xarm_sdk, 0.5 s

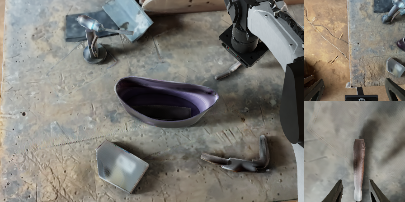R 470 -235 22, 12 -14 -98, -80 -60 -1, 42. L 278 330 298, 45 0 -89, 0 -100 0, 93. Camera 2 1 859, 40 -1 -92, -7 -100 -2
right.set_servo_cartesian([470.0, -235.3, 21.6, -179.3, -10.4, -53.5])
right.set_gripper_position(383)
left.set_servo_cartesian([277.6, 329.6, 298.0, 179.9, -26.6, 0.2])
left.set_gripper_position(850)

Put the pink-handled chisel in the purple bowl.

right.set_servo_cartesian([466.0, -235.9, 12.8, -180.4, -9.8, -53.0])
right.set_gripper_position(385)
left.set_servo_cartesian([277.6, 329.6, 298.1, 179.9, -26.6, 0.2])
